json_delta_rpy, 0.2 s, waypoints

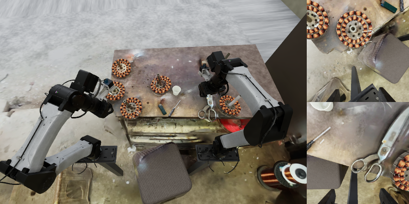R 258 -256 175, 17 4 -98, 30 -95 1, 59. L 148 221 228, 31 -28 -91, -56 -82 6, 50. Camera -198 22 862, 51 -1 -86, -1 -100 0

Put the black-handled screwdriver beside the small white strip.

{"right": {"position": {"x": 3.7, "y": -3.9, "z": 2.2}, "rotation": {"roll": 1.4, "pitch": -0.8, "yaw": 3.9}, "grip": 0.63}, "left": {"position": {"x": -0.3, "y": 0.1, "z": -0.2}, "rotation": {"roll": 0.1, "pitch": 0.1, "yaw": 0.0}}}
